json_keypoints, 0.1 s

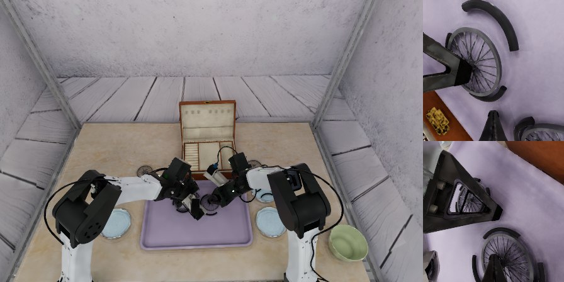R 325 -62 23, -2 72 -69, 69 -49 -53, 0. L 353 -9 15, 28 -50 -82, -41 71 -57, 0. Camera -120 -51 869, 66 -2 -75, -1 -100 1
{"right": {"points": [327.2, -148.4, 106.6, 317.7, -57.2, 28.5, 331.5, -67.0, 17.9]}, "left": {"points": [319.3, 50.4, 113.7, 349.1, -2.3, 9.6, 357.3, -16.5, 21.1]}}

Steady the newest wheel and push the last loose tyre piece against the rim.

{"right": {"points": [324.2, -154.1, 95.7, 314.7, -69.2, 10.9, 328.0, -80.1, 0.8]}, "left": {"points": [320.8, 52.1, 151.2, 352.5, -3.2, 49.0, 360.3, -17.2, 61.0]}}
